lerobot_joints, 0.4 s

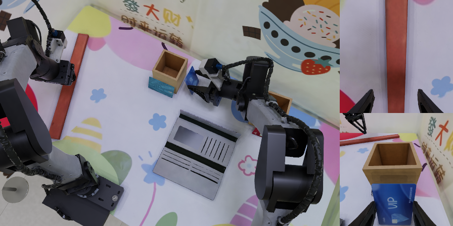R joints 21 128 76 8 -61 -41, 403 85 66, 0 94 -34, 100 0 -1, 52. L joints 46 94 58 -41 7 28, 242 452 60, 24 8 -97, 30 -95 -1, 61. Camera 55 1 811, 28 14 -95, 44 -90 0
{"right_j1.pos": 21.3, "right_j2.pos": 128.2, "right_j3.pos": 75.9, "right_j4.pos": 7.5, "right_j5.pos": -61.4, "right_j6.pos": -40.5, "right_grip.pos": 56, "left_j1.pos": 45.7, "left_j2.pos": 94.0, "left_j3.pos": 58.3, "left_j4.pos": -41.1, "left_j5.pos": 6.8, "left_j6.pos": 27.8, "left_grip.pos": 66}

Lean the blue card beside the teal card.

{"right_j1.pos": 22.3, "right_j2.pos": 130.1, "right_j3.pos": 75.5, "right_j4.pos": 15.0, "right_j5.pos": -62.7, "right_j6.pos": -37.2, "right_grip.pos": 49, "left_j1.pos": 45.7, "left_j2.pos": 94.0, "left_j3.pos": 58.3, "left_j4.pos": -41.1, "left_j5.pos": 6.8, "left_j6.pos": 27.8, "left_grip.pos": 66}
